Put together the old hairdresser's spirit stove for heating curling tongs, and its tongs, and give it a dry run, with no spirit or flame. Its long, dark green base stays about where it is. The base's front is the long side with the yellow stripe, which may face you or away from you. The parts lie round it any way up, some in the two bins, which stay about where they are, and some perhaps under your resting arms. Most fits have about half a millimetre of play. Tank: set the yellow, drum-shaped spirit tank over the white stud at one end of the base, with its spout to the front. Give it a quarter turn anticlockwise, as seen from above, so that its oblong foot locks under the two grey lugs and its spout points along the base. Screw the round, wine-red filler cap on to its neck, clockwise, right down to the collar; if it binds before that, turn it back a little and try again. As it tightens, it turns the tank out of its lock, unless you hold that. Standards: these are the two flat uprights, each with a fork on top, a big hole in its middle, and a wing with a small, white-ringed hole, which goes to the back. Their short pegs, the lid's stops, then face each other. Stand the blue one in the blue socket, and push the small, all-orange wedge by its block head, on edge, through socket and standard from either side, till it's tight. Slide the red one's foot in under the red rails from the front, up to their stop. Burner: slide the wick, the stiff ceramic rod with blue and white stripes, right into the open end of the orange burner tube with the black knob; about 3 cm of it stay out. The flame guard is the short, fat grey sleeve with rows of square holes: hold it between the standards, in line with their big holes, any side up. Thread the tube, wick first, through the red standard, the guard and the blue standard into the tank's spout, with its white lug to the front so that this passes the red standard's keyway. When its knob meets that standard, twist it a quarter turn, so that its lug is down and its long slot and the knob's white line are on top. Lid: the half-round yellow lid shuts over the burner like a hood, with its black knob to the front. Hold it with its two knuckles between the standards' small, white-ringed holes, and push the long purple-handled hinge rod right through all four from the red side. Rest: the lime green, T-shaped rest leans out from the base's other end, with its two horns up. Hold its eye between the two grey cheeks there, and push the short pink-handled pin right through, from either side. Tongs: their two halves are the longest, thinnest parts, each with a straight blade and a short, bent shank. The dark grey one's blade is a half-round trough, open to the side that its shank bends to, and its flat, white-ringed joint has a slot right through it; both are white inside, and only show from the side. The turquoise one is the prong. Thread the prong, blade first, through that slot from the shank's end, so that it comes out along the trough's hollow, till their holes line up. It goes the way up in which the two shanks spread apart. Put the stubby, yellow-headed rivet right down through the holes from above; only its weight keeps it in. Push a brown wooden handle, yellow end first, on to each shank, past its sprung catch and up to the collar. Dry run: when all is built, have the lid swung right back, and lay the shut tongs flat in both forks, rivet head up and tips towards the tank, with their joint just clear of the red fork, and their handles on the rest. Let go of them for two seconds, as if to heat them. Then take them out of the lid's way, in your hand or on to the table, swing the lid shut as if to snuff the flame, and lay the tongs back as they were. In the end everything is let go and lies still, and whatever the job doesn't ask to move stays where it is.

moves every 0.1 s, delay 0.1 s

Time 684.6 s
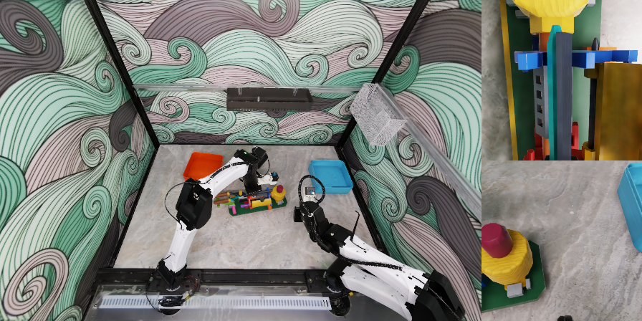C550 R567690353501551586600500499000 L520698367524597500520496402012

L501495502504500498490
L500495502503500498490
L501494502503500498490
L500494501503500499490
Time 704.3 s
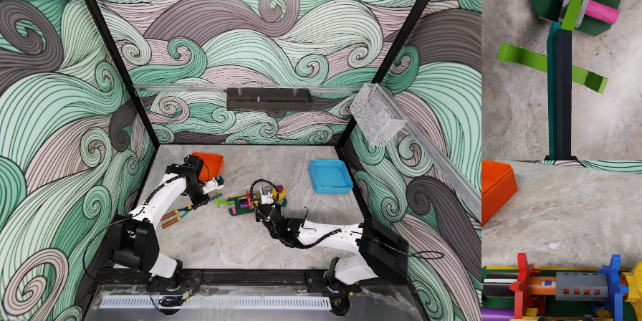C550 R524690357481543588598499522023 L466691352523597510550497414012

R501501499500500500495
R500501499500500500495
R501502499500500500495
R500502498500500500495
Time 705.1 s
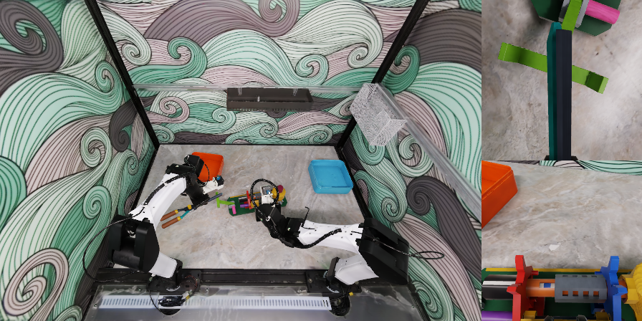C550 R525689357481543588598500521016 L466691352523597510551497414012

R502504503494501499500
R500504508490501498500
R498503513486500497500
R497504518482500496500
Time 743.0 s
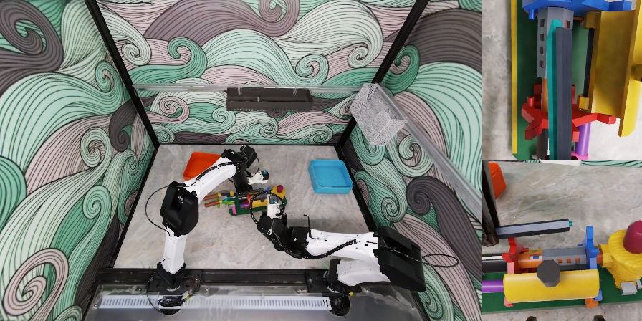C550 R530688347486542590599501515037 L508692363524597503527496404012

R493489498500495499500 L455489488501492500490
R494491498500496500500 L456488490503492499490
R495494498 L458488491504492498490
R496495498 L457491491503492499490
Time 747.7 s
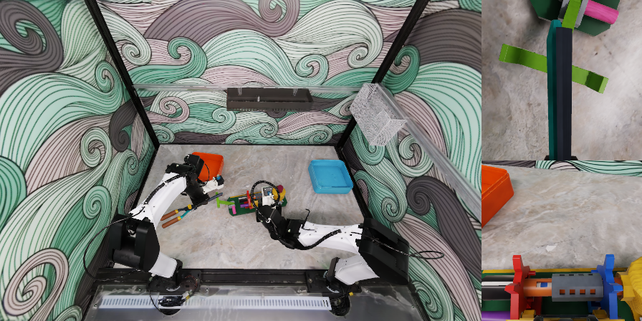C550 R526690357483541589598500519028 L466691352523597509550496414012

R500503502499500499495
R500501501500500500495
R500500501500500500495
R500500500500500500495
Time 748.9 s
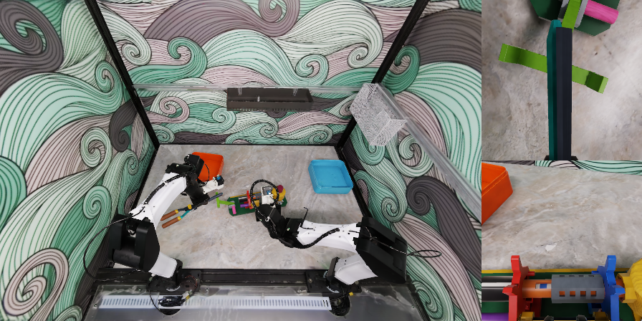C550 R525690358483542589598500519016 L466691352523597509550496414012

R500503514487501498500
R499505518483501497500
R499508519480500496500
R499513517479499494500
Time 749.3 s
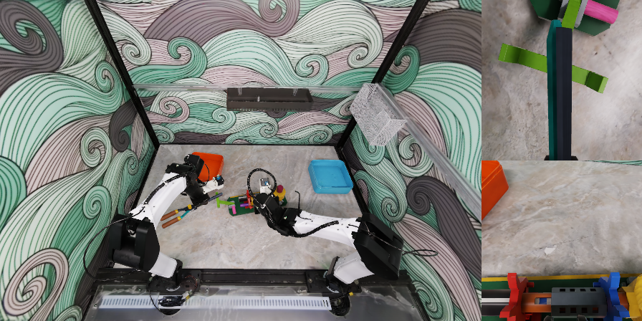C550 R524689364485552584598500518016 L466691352523597509550496414012

R499516515478498493500
R499520513477498493500
R500522511476498494500
R501525509476498494500
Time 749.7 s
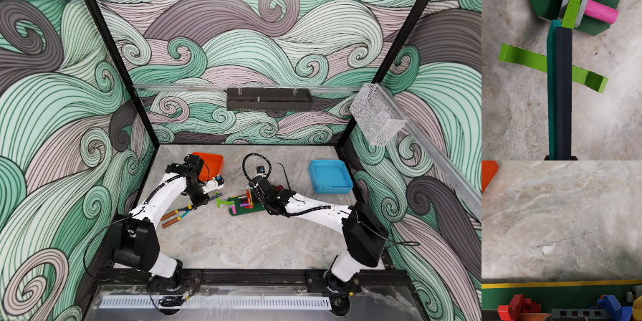C550 R522691372487567573598500518016 L466691352523597509550496414012

R502527507476499494500
R502529505476499494500
R503530503476499494500
R503531499476499494500
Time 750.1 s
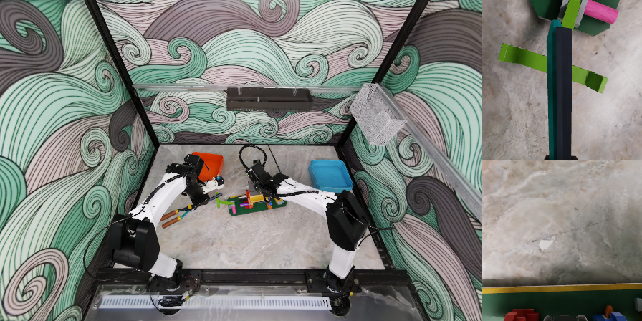C550 R521697379490582557598500518016 L466691352523597509550496414012

R503531497476499494500
R504529493478498494500
R505526491479498495500
R505520488483499496500
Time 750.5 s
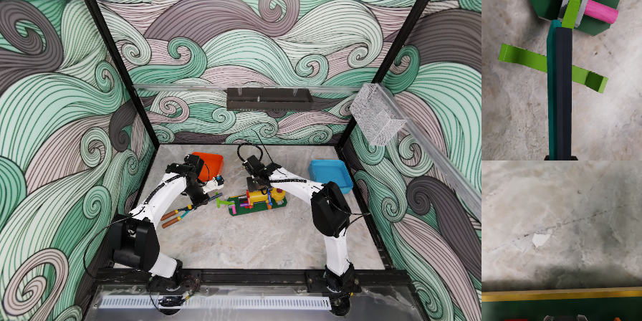C550 R520704382493591540598500517016 L466691352523597509550496414012

R505517488486501497500
R505513487490501497500
R505510487492500497500
R505509487493500497522
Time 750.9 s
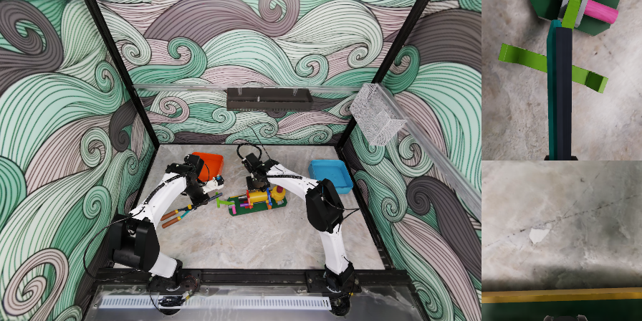C550 R520707382494594533598500517016 L466691352523597509550496414012

R505508487494500498522
R505508488494500497513
R506508489494500497500
R506507490495501497500
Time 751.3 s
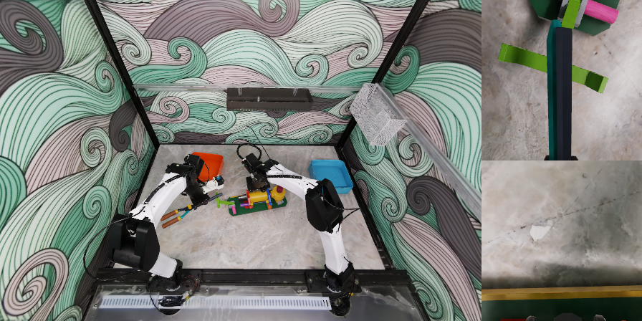C550 R521708381494595531598500518037 L466691352523597509550496414012

R504505493497501498500
R500495493499500500500
R497487492
R498476489
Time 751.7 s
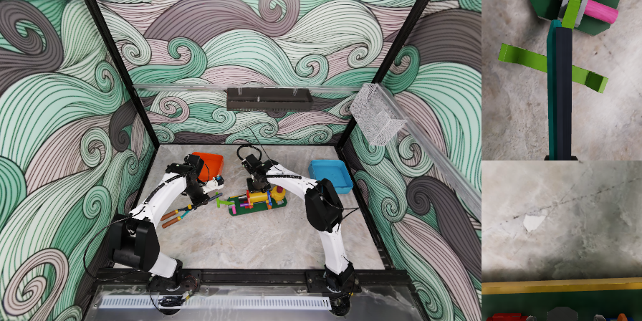C550 R521709380496596528599499517037 L466691352523597509550496414012

R500465488501499501500
R499460487
R499458488503499502500
R498463492503498502500
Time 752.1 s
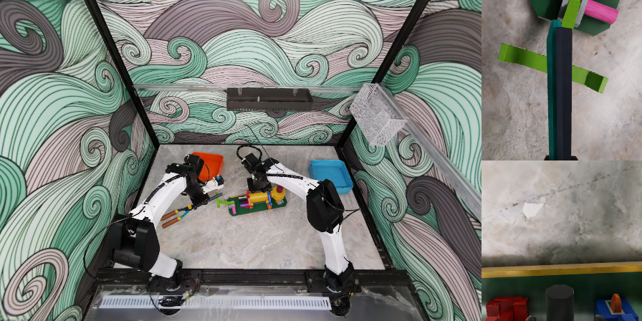C550 R522705377497597526598498517037 L466691352523597509550496414012

R498471496504498502500
R499479498503498502500
R499481498503498502500
R498481499504498503500
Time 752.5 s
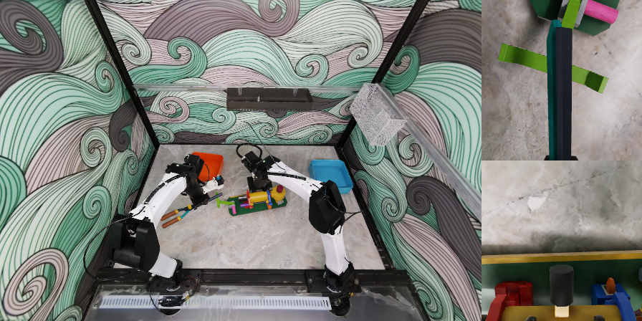C550 R522701376498597525598498518037 L466691352523597509550496414012

R497481500504498503500
R497483500504498503500
R498488500503499502500
R498495500
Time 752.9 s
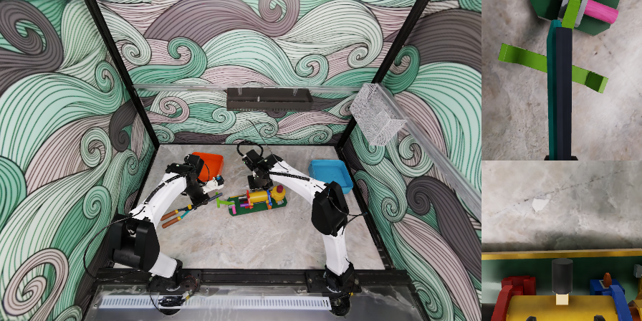C550 R522697376495596528598499519037 L466691352523597509550496414012

hold
R499503501
R500503501
R500503501
R500503501
R500503501
R500503501
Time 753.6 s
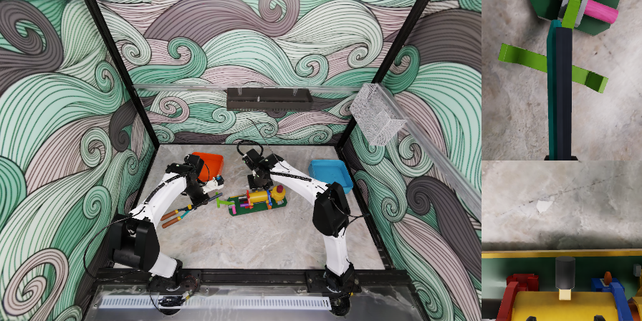C550 R522696376495596529598500519037 L466691352523597509550496414012

R500503500
R500503500
R501503500
R501503500
R501503500
R501503500
R501503500
R501503500
R501503500
R501502500
R501503500
R504499505 L507497502
R508495510 L514495504500502500490
R518487510 L526491508501504500490
R527479510 L537487512502506500490
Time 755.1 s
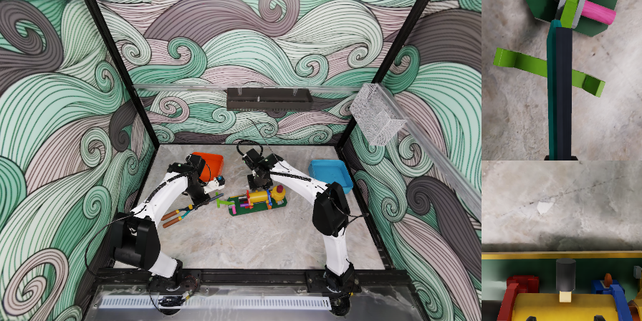C550 R522696376495596529598500520037 L468691352523597508549496413012

R529476507 L536486513502505500490
R532471497 L537488513501504500490
R533464488502498502500 L536491513500504500490
R537461481502498502500 L540491513500504500490
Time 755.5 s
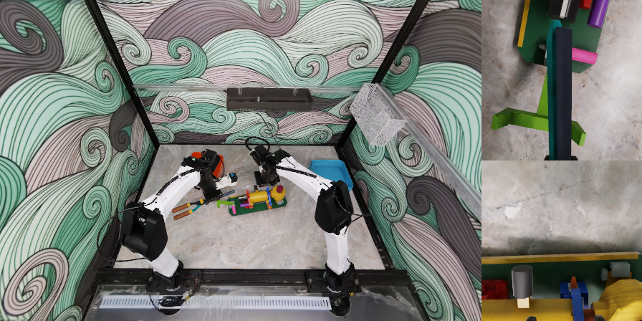C550 R531694379498596527598497518037 L480688356523597507541497409012

R528468485502498502500 L528493509
R527475483 L528493508501503500490
R529482478 L530494509501503500490
R536482472 L539494513501505500490
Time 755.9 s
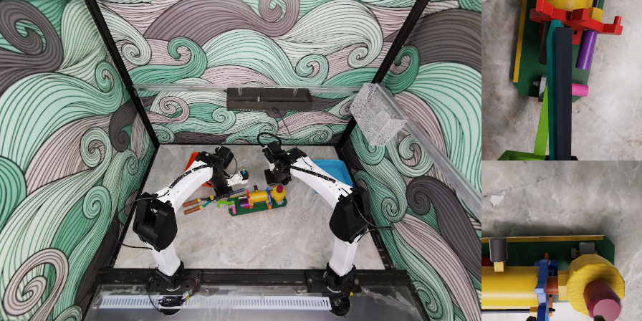C550 R540687375497596529598498519037 L490687359523597505536496407012

R527480480 L531495509501504500490
R526478480 L529497508500503500490
R526481476 L530497508500504500490
R533484469 L538496513501505500490
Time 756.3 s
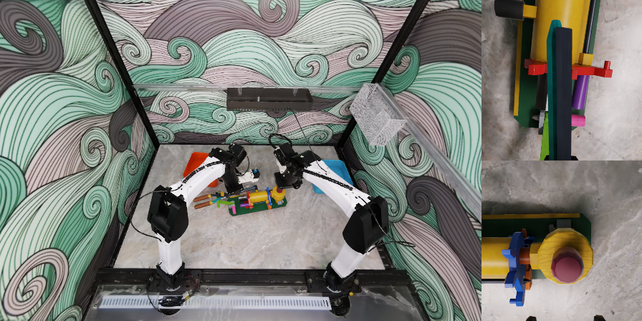C550 R549683369497596529598498519037 L501687362523597504531496405012

R525484477 L530498508501504500490
R522484478 L525500505500503500490
R519488478 L519501504500502501490
R520492475 L522500507501503500490
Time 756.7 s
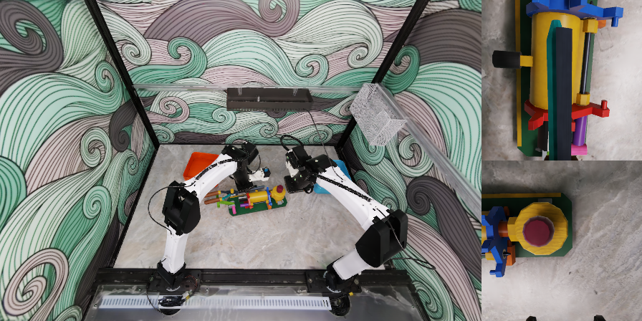C550 R558679362496595530598498519037 L511688365523597502525496403012

R519490477 L522501506
R515490481 L517501503500503500490
R512492484 L512501503
R510494486 L509502502
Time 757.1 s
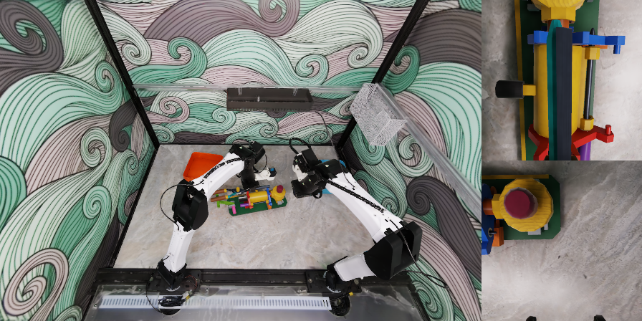C550 R563678357496595529598498519037 L517690367523597502522497403012

R508495487 L508503501
R508494487 L509503501
R508494487 L510503502501501499490
R506494490 L509503503
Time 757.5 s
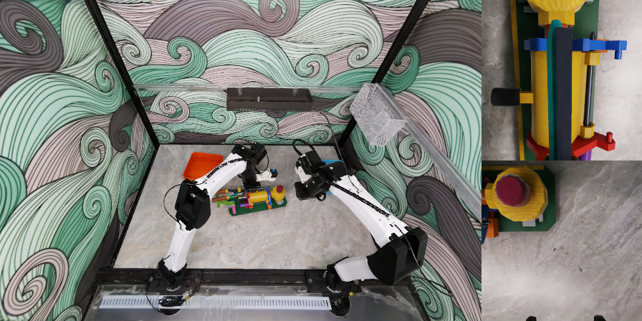C550 R565677354496596529598498520037 L518692367522598500521495402012

R504495492 L507502504
R502496494 L506500504503500498490
R502496494 L506499503502500498490
R502496494 L505500502
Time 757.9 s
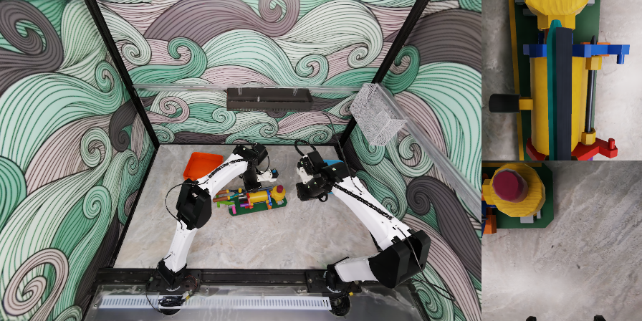C550 R566677353496596529598498520037 L519693367522597500521496402012

R502496495 L504499501
R501496495 L504499501
R500497497 L504499501
R500499498 L504499501
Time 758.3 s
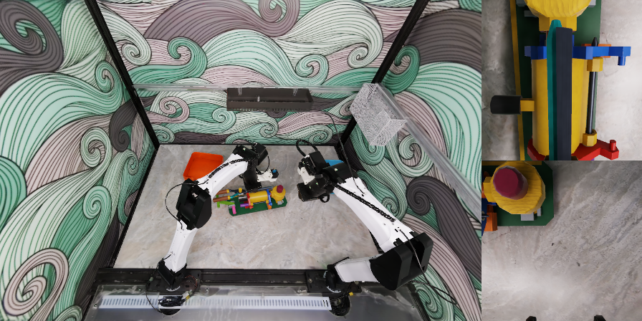C550 R567676352495596529598499520037 L519693367523597501521496402012

L503499500
hold
hold
hold
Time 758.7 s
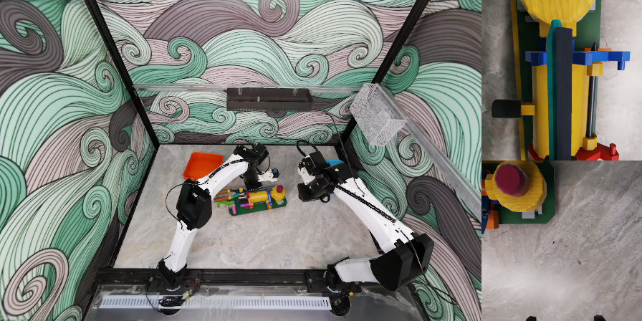C550 R567676352495596529598499520037 L520693368523597502521497402012

hold
L498500498
L497499496
L497501496
L499499498
L501498500
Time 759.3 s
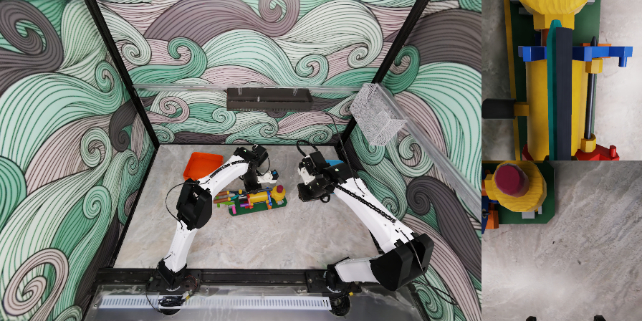C550 R567676352495596529598499520037 L519695367522598500521495402012

L502498501503500499490
L501497500
L501497500
L500498501
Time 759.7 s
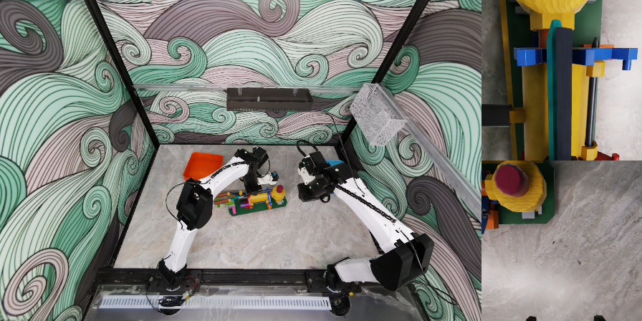C550 R567676352495596529598499520037 L520698366522598500521495402012

L499497502
L499498502
L499498501
L498498500
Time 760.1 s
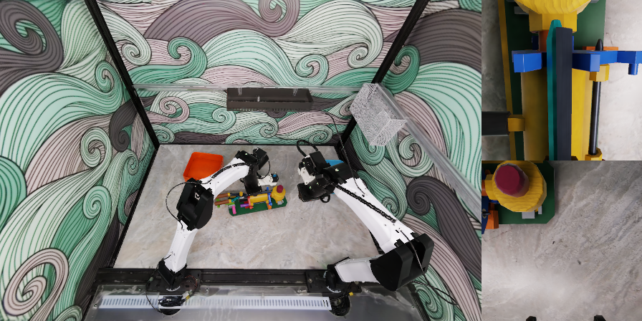C550 R567676352495596529598499520037 L520700367522598501521496402012

L500500500500500500490
hold
hold
hold
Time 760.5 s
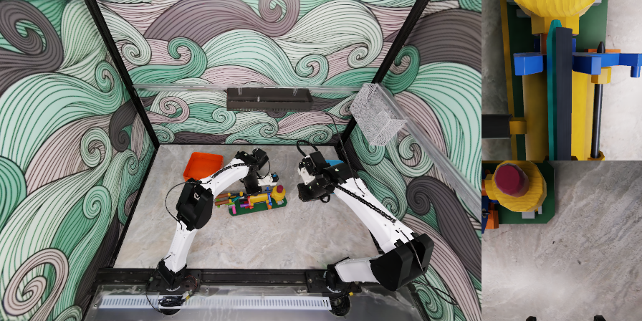C550 R567676352495596529598499520037 L520700367523597501521497402012

L500500500500500500518
L500500500500500500518
L500500500500500500515
hold
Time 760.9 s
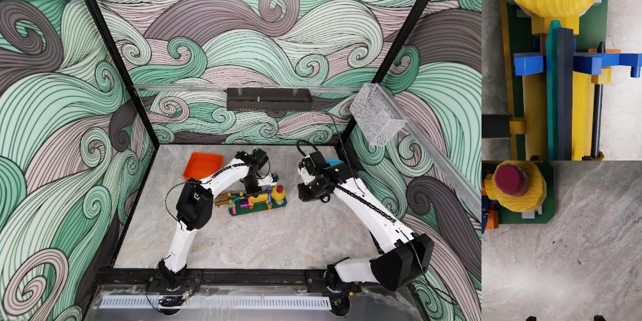C550 R567676352495596529598499520037 L520700367523597501521497402028

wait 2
L499497500
L498495500
L496487501
L494480501
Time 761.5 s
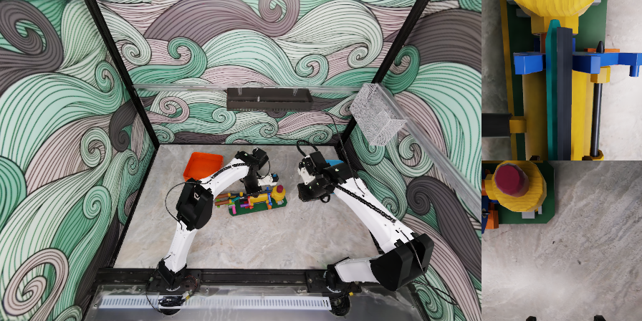C550 R567676352495596529598499520037 L520699367523597501521496402028

L492473501
L490471499
L489474497
L489479497
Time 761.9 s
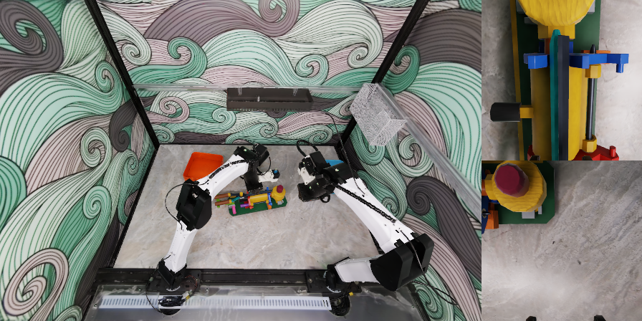C550 R567676352495596529598499520037 L521692367523597502521497402028

L489487498
L491492499
L492495501
L493495502
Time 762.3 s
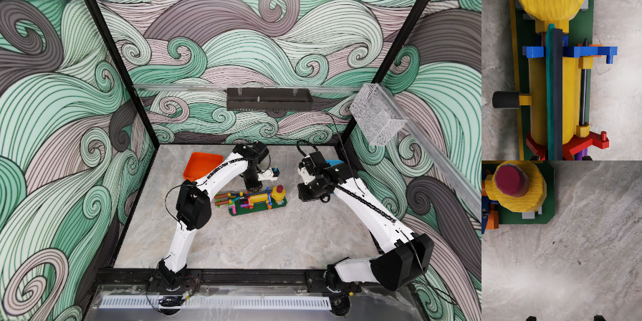C550 R567676352495596529598499520037 L519689366522597501521496402028

L494495503
L495495503
L496495502
L498495501
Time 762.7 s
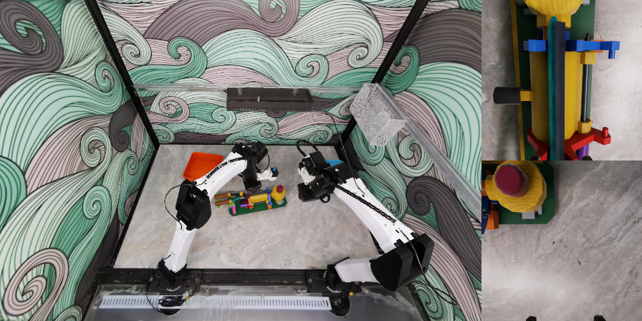C550 R567676352495596529598499520037 L518689366522598501521496402028

L500495500
L500495499
L500495499
L500495500
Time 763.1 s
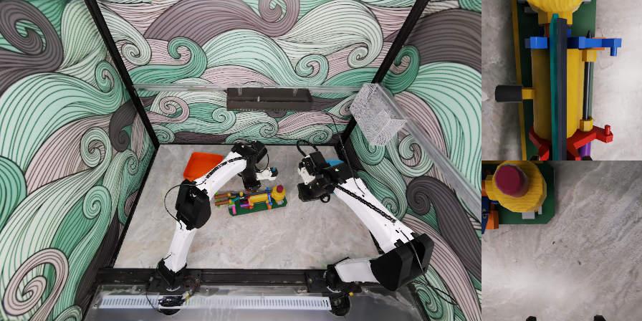C550 R567676352495596529598499520037 L518689367522598501520496402028

L500496500
L500498500
hold
hold
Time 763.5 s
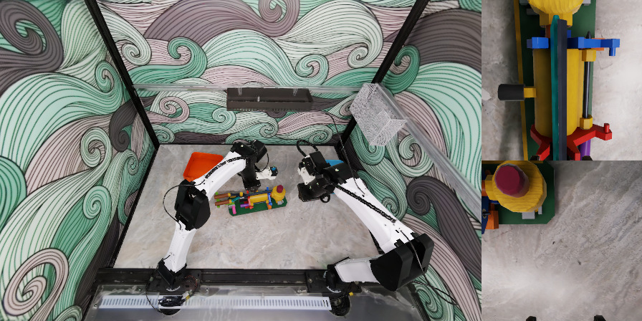C550 R567676352495596529598499520037 L518688367522597501520497402028

hold
L499497501498499499472
L497495503496498497472
L494492507492496494490
L490494510487494493500
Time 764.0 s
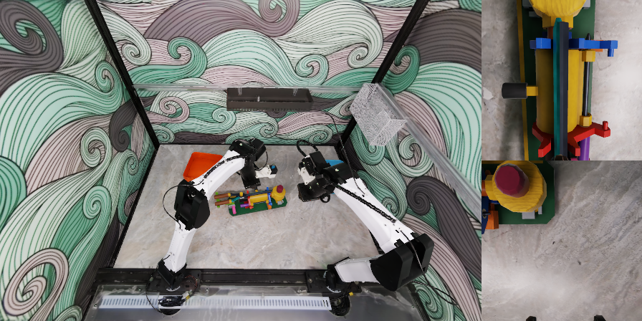C550 R567676352495596529598499520038 L517685368525597501522495402000

L488504511482493491500
L488517510477493491500
L488532507473494491500
L490537506473494490500
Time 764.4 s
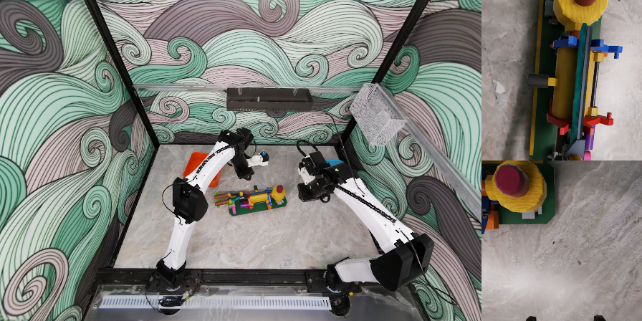C550 R567676352495596529598499520038 L512680374537593494530482406000

L491542505474494488500
L492545506475494487500
L497548504478495488500
L501550502480497490500
